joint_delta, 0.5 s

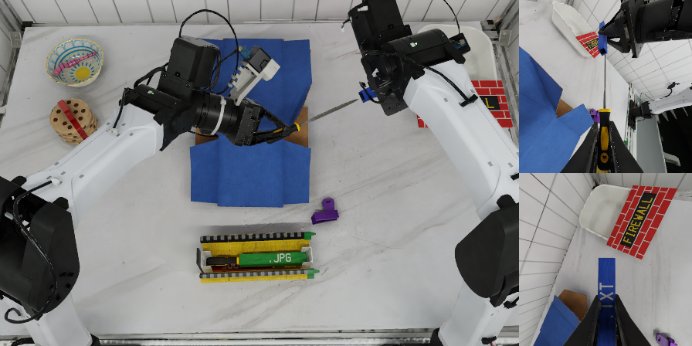R joints 19 111 106 -62 28 83, 451 -232 195, 49 -33 -81, -85 -41 -34, 20. L joints -26 109 85 -23 55 -8, 359 -31 193, -2 -91 -42, -67 -30 68, 15. Camera -7 6 846, 40 0 -91, -1 -100 0

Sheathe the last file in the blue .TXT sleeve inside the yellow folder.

R500500500500500500480 L495497479538489481485
